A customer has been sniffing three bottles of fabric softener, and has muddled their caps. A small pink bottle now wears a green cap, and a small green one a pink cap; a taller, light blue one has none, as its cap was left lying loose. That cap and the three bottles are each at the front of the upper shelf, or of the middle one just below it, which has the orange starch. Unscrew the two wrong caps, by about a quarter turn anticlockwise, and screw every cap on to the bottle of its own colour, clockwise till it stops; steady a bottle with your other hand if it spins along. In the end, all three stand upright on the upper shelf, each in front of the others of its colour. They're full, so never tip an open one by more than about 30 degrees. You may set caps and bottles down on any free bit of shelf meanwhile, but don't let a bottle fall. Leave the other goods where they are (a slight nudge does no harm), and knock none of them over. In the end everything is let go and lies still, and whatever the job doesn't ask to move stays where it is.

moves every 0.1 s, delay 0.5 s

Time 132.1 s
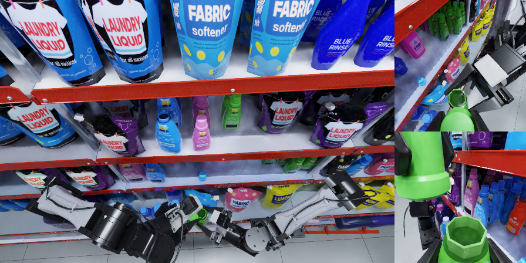C557 R494684287413502549548495587050 L494665282570560539549500413030

L506498506504497495500
L503502506503497497500
L500506507503497499500
L499508507503497500500
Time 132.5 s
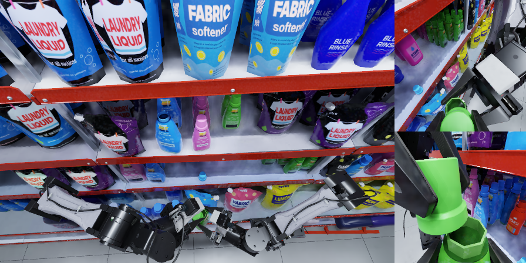C557 R494684287413502549548495587050 L498669284575551541548500412030

L502508509503497500500
L505507511503497500500
L504506510503497500500
L504507508499497505500
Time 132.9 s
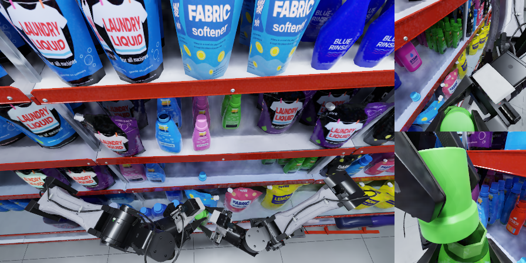C557 R494684287413502549548495587050 L500668284578548541548499412030

L504510505495498511500
L504512505492499516500
L501516502490500520500
L496522500492500517500
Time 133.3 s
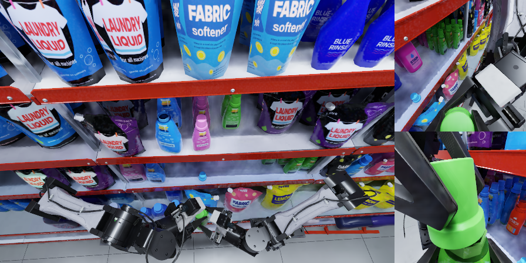C557 R494684287413502549548495587050 L501669286577546543549499413030

L492526498494500514500
L491525498497500510500
L493520500498499508500
L494519500498499507500
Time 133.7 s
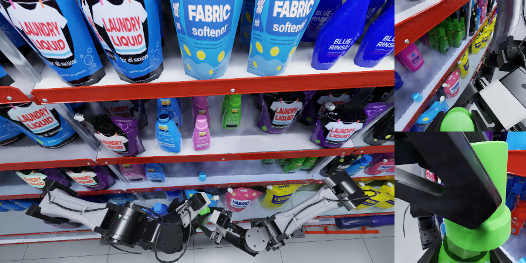C557 R494684287413502549548495587050 L503667287574553542550499413030

L494519500498499507500
L494519501498499507500
L494519501498499507500
L494518501499499507500
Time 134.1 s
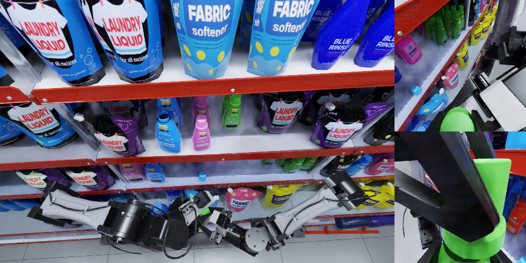C557 R494684287413502549548495587050 L502669286571559539549499413030

R500497500 L495515501499499506500
R500495500 L497511500499499505500
R500493500499500503490 L499507500500500503500
R499493500499500503490 L501503500
R500493501
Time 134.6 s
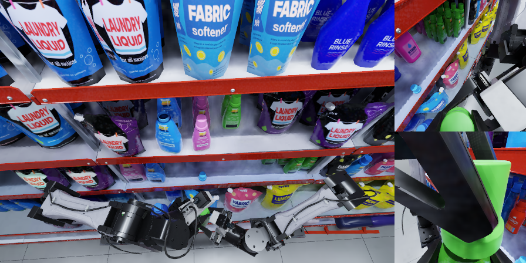C557 R494686287413504549548493587050 L502671286570560539550499413030

R500493501
R500494501
R500494500499497502490 L502500500501505500490
R499494500499493502490 L502500500501509500490
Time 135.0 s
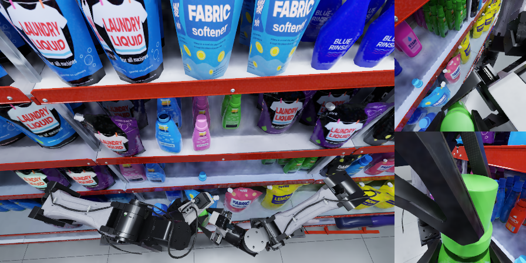C557 R494686287412504548548493588050 L500673286567564538550500413030

R499494499499489502490 L502500499501513500490
R499494496499485502490 L502500498501516500490
R499495492499483502490 L502501494501519500490
R498496491500482501490 L501502493501521501490
R498497490500481501490 L501502492501521501490
R498496489500481501490 L501501492502522501490
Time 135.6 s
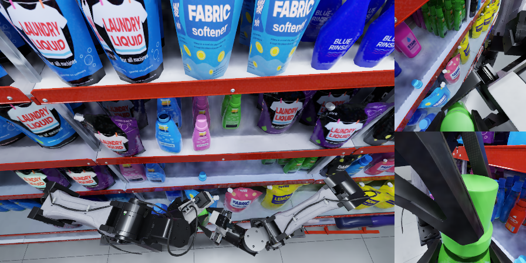C557 R494686288412504547547493588050 L500673288569563537547500412030

R499496488500481502490 L502501490502522501490
R499495488500481502490 L502500490502522500490
R500494488500481502490 L502500490502522500490
R500493488500481502490 L502499490501522499490
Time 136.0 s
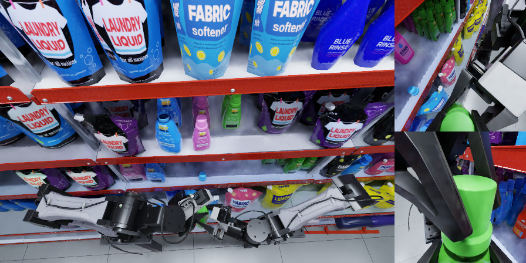C557 R494686289407504536536494593050 L501673288573563526535498406030

R501492488500481503490 L502497490501522498490
R501492488500481503490 L502496491502522497490
R501492488500481504490 L503496490502522496490
R501492487500481504490 L503495490502522496490
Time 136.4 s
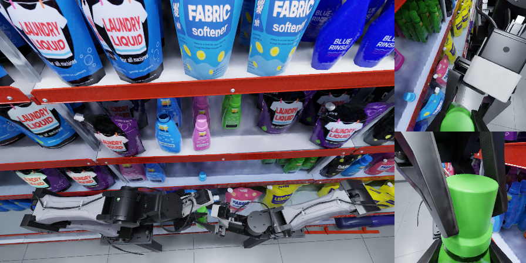C557 R493687288403506523523495597050 L500674288575564514519499402030

R502491487500481504490 L503494489502522496490
R503490487501481504490 L504493490502522496490
R503490488501481504490 L504493490502522496490
R503490489501481504490 L504492491502522496490
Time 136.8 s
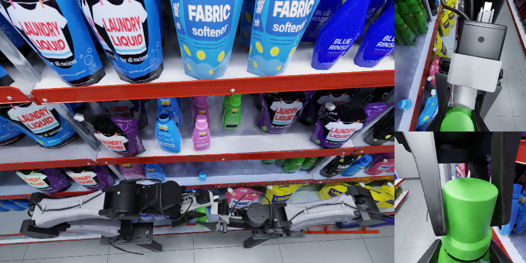C557 R493687287401507510510496599050 L500675288576565501504498400030

R502489489501482505490 L502491491502522496490
R502489484501479505490 L501490486502525496490
R502488478501476505490 L501490480502528495490
R503484475502473507490 L501487476502531494490
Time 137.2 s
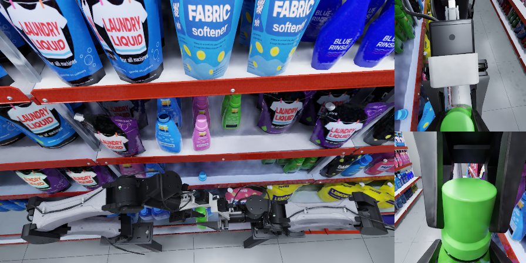C557 R493688286400507496496498600050 L500675288576564489487497401030

R503481473502472508490 L501484475502533492490
R504479474502472508490 L500482477502532491490
R504479477503477508460 L500480479502527490490
R505478476503480508460 L501479478503523489490
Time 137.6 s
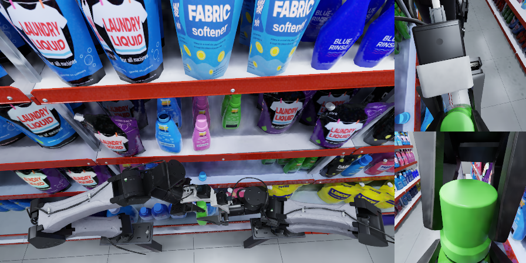C557 R493690290401509492492500600050 L500678292573567484482496402030

R505478474504482508460 L501479475503521489490
R505479476504483507490 L501480477502519489490
R505479477504484507490 L502480478502518490520
R505480477503485507490 L502481479502517490520
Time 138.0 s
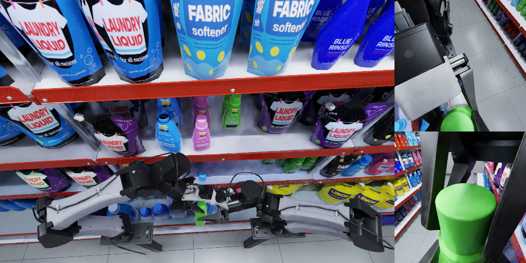C557 R493690290402509480480502598047 L500679292568568473469493405030

R504485483503489505490 L501485485502512492514
R503500493500495500490 L501489494502505495500
R501509500498500497490 L501493499501501497500
R500509503498502496490 L501495502
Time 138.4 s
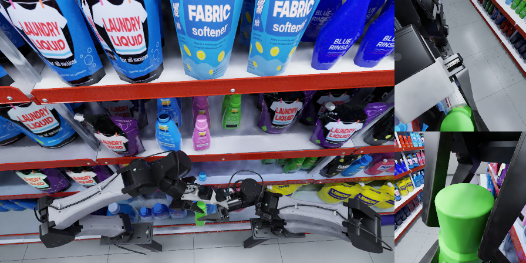C557 R493689287404507474474501597047 L500677289568566468461495408035

R499509506498510496490 L501498503500490500500
R498509507498516496490 L501498504500483500500
R498510508498521496490 L501499506501475500500
R497516513497526494490 L502501511502470500500
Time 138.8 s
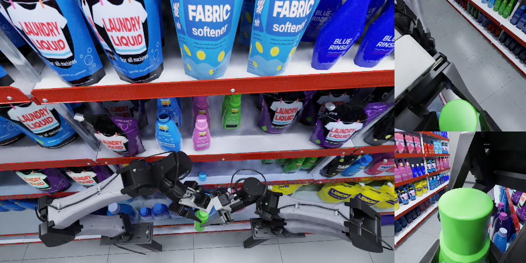C557 R494682282408500462462494592046 L501674285567562460449499414049

R496522518496529492490 L505503517501466501500
R496524521495531492490 L508504521501464501500
R496524524496532492490 L508504523501462500500
R497523526496533492490 L507502524502461499500
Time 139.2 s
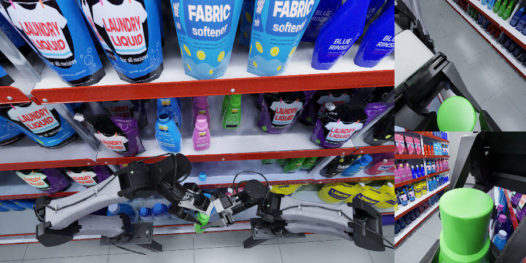C557 R495679279406497466466492594046 L500673282569562462453498412049

R499521527497534493490 L506499525502461497500
R500519528497534494490 L506498527502460496500
R501518528497534495490 L505497527502460496500
R501517528497534495490 L505497527502460495500
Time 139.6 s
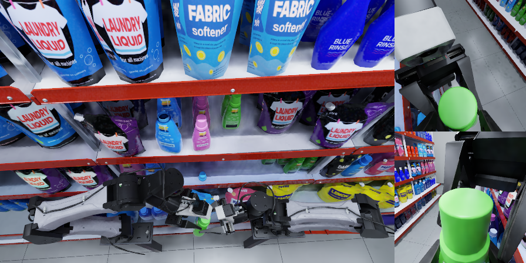C557 R494679278402497483483493598046 L499674281573565478473498404049

R502512527498534497490 L504496527502459495500
R503505526498534500490 L504496527502459495500
R504498526497533502490 L503496527502459496500
R505491525497533505490 L500494527503459496500
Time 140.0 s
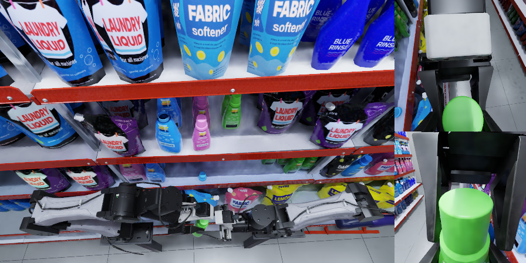C557 R493681279400500505505494600046 L500675280574567497498498400049

R505488523496526506490 L498493526503467496500
R506491520496520505490 L496494524504475496500
R506494517496514504490 L495495523504482496500
R505497512497510503490 L497494519504486496500
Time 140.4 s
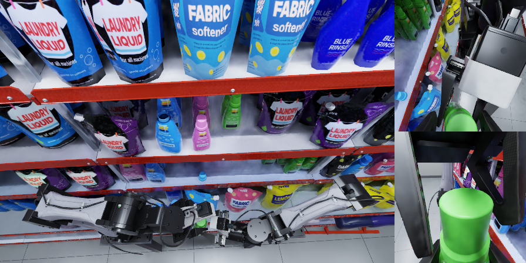C557 R492688281404507527526489596046 L501675281572567517524499403049

R503499509497507502490 L498494516504488496500
R502500507498506501490 L499494515504489496500
R502502506498505500490 L499494513504491496500
R501502504499503500490 L500495511504494497500
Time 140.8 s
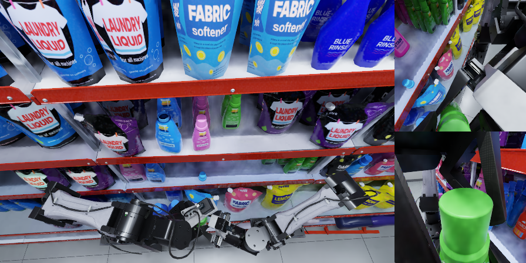C557 R493685285410503543542492590046 L501675283567568530541499409049

R501501502 L500497508503496498500
L500498505502498499500
L501499503
hold
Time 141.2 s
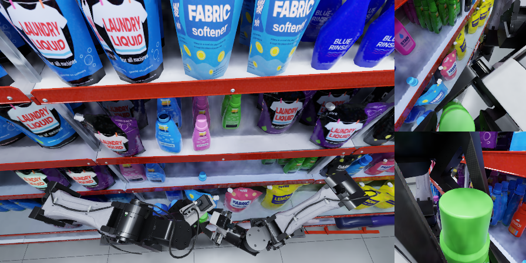C557 R493684287412502547547494588046 L501674285567566535547499412049

hold
hold
hold
hold
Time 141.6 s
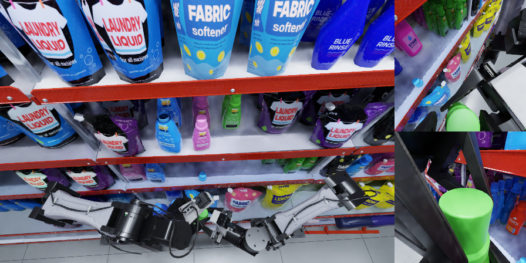C557 R494684288413502549548495587046 L500674287566564539550500414049

hold
hold
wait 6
L501502498503500504500
L502503497505500507500
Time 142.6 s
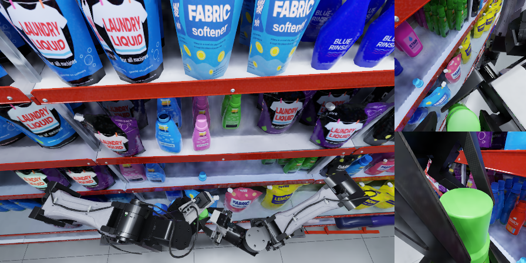C557 R494684288413502549548495587046 L501673287567564539550500414049

L502502497505499506495
L497499500504499505495
L493497502503499503494
L493497501502499503494
L493498501502499503494
L494498501502499502494
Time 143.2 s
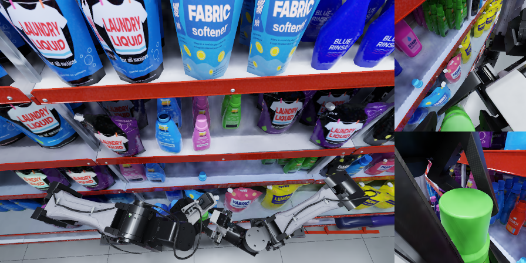C557 R494684288413502548548495587046 L503675286565565539550503413047

L495499501502499502494
L496500502501499502494
L497500501501499501494
L499500500500499500494
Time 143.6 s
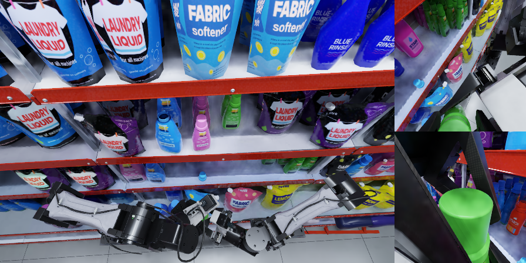C557 R494684287412502548548495588046 L502674286564565540550504414039

L499501501500499500494
L499501501500499500495
L499501501500500500495
L499501500500500500507
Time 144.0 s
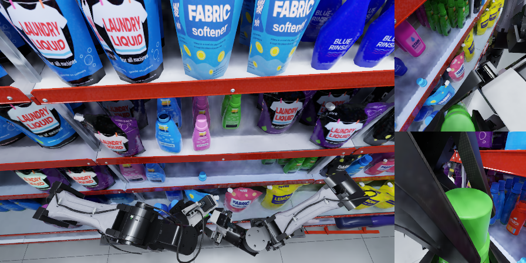C557 R494684287412502548548495588046 L501674286563566541550507414031

hold
hold
hold
R500501499501494499490 L500502500500507501500
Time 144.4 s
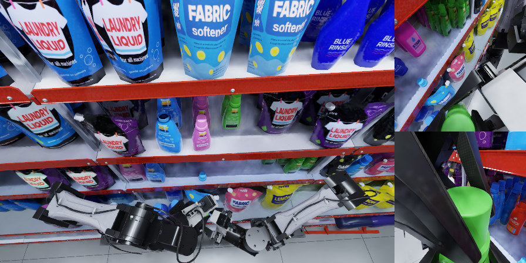C557 R494684287412502548548495588046 L501674286563566542550507414030

R499501498501488499490 L500502499499515501500
R499501496501482499490 L500502498498522501500
R500500495502479499490 L501500497497527500500
R500501492502477499490 L502501494498530500500
R499502489502475498490 L501502491499532501500
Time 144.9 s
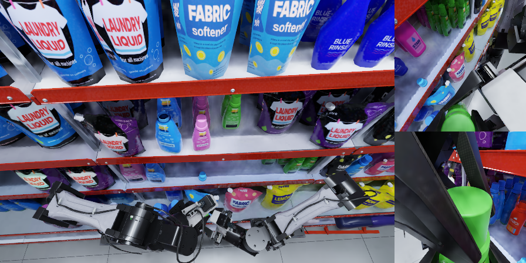C557 R494684287412502548548495588046 L501674286563566542550507414030

R499503487503474498490 L501503489499533501500
R500502486503473499490 L501501487498534501500
R501500484503472500490 L502500486498535500500
R501499482502472500490 L502499484498535499500
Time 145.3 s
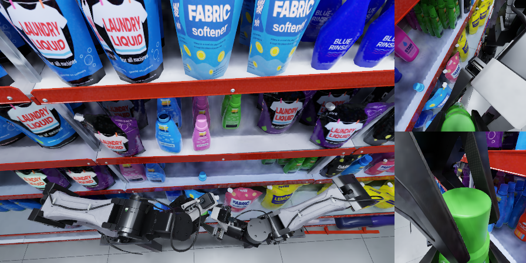C557 R493684288406502534534495594046 L501673288569566529535505407030

R501498480502471500490 L501497483498536498500
R502497477502470501490 L502496481497538497500
R503497477502469501490 L502496481497538497500
R502496478502469501490 L502495482497538497500
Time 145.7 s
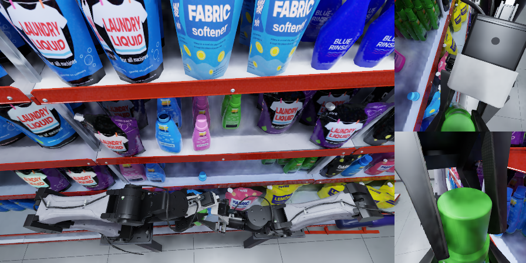C557 R493685289401505516516493599046 L501675289571569512513504401030

R502494478502469502490 L501493482497537497500
R502489478503469503490 L501491482496537495500
R503485478503474505490 L502486482496530493500
R504482478504480506490 L504484481496524490500
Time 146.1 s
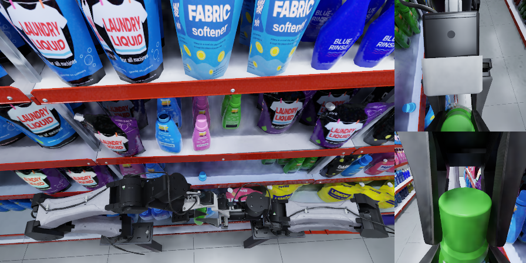C557 R493686288400506496496493600046 L501676289571570493488502401031

R504482480504485507490 L505482481497519489500
R503482484505489507490 L505482485497514490500
R503484487504491507490 L504484488497511491519
R502485489504492506490 L504485490497510492519
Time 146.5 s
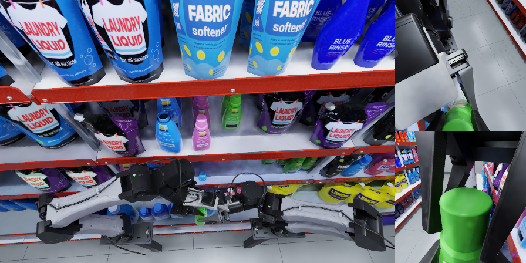C557 R493689288403511477477497597046 L500679290562575476466498406031

R501487492503494506490 L504488492497507493512
R500488497503498505490 L503492494497505496500
R499492501502500503490 L502496496497502498500
R498496502 L502497498
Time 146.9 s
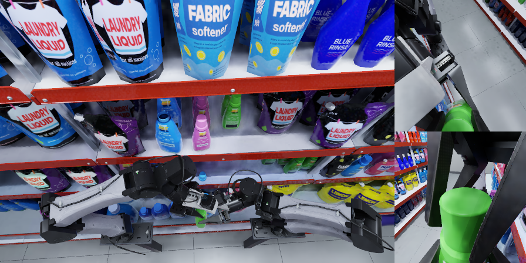C557 R494688285405509470469496595046 L500677287562572470457499410037

R499499503 L496493503
R499501503 L492489506
R499502503 L488488507
R499502502 L488495502
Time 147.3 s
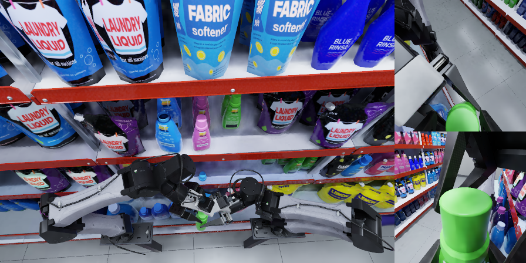C557 R494685282407506463463491593046 L501674285563569464451500413049

R499502502 L488499501499500503500
R499502502 L488499501499500503500
R500502501 L487497502499500503500
R500502501 L487496501499500503500
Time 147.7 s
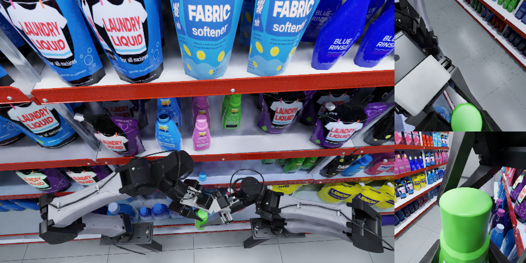C557 R494684282407505463463490592046 L500670287566566464451501413049

R500502501 L487497500499500503500
R500502501 L487499499499500504500
R500502501 L488500499499500504500
R500502501 L490501498499500504500
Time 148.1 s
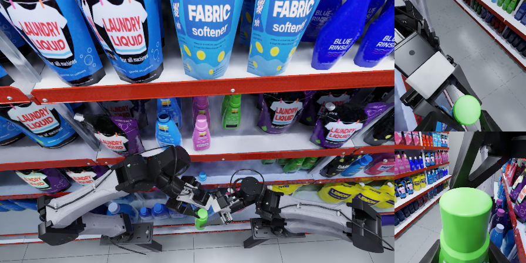C557 R494684282407505463463490592046 L499669288566566464451501413049

R500502501 L492503498499500504500
R500502501 L493504498499500504500
R500502501 L494504498499500504500
R500502501 L494504498498500504500
